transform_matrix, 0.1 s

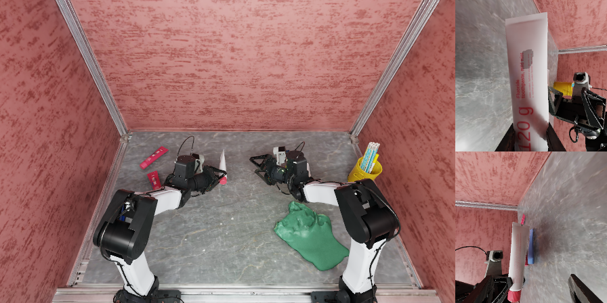R 449 -49 129, 55 77 -32, -3 -37 -93, 74. L 408 82 120, 52 -74 -43, 10 -45 89, 26. Camera -113 64 898, 64 0 -77, 0 -100 1
right matrix: 0.835 -0.025 0.550 0.449 -0.519 -0.371 0.770 -0.049 0.184 -0.928 -0.323 0.129; gripper: 0.074
left matrix: 0.847 0.098 0.523 0.408 0.507 -0.445 -0.738 0.082 0.161 0.890 -0.427 0.120; gripper: 0.026

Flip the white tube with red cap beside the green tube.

right matrix: 0.834 -0.017 0.552 0.450 -0.549 -0.134 0.825 -0.012 0.060 -0.991 -0.122 0.139; gripper: 0.075
left matrix: 0.845 0.018 0.535 0.414 0.527 -0.194 -0.827 0.046 0.089 0.981 -0.173 0.147; gripper: 0.000
